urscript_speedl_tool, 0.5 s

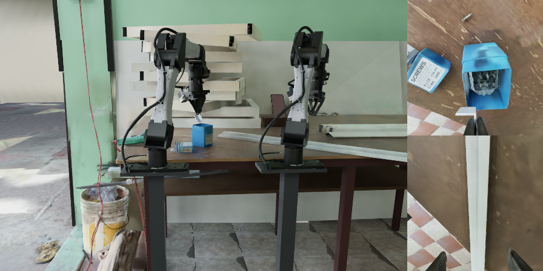R 452 199 1364, -8 99 -13, 55 15 82, 54. L -25 199 1392, 7 100 -5, 74 -2 67, 1. Camera 347, 0 21 98, 100 0 0

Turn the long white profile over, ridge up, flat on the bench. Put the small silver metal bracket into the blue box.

speedl(in_tool([0.000, 0.000, 0.000, 0.00, 0.00, 0.00]), a=5) # right
rq_move(101) # right
speedl(in_tool([0.007, 0.014, 0.035, 0.08, -0.08, -0.06]), a=5) # left
rq_move(255) # left
